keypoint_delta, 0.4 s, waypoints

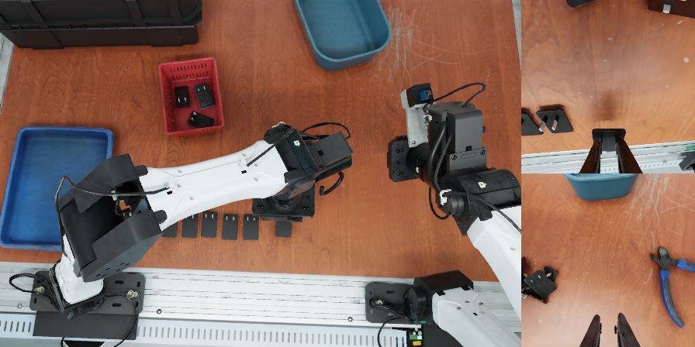R 255 727 253, -11 82 56, 98 1 18, 16. L 57 800 140, 5 99 -17, 100 -5 -5, 14. Camera 855, 2 96 26, 100 -2 0

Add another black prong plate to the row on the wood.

R501497502507500502498499500 L486522498480503500493499498
